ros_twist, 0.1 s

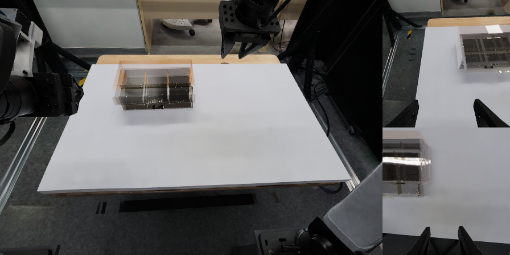R 363 -172 232, 26 9 -96, 3 -100 -8, 38. L 282 180 203, 75 1 -66, -2 -100 -3, 71. Camera 8 -51 460, 57 -6 -82, -6 -100 3

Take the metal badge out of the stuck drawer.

right_twist: {linear: {x: 0.050, y: 0.110, z: -0.051}, angular: {x: 0.05, y: 0.16, z: 0.00}}
right_gripper: {position: 0.031}
left_twist: {linear: {x: 0.007, y: -0.112, z: -0.069}, angular: {x: 0.00, y: -0.26, z: -0.02}}
left_gripper: {position: 0.068}
